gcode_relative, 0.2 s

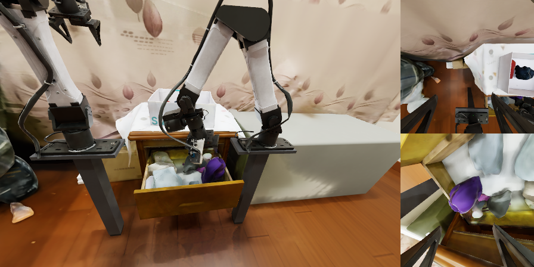R 68 -99 194, 15 -35 -93, 37 89 -28, 88. L 270 360 564, 46 1 -89, 2 -100 0, 92. Camera -410 9 548, 86 -14 -49, -13 -99 7

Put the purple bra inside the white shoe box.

T1 G91 G1 X-0.4 Y-0.9 Z-1.2 A-0.1 B-0.1 C-0.3 S88.6
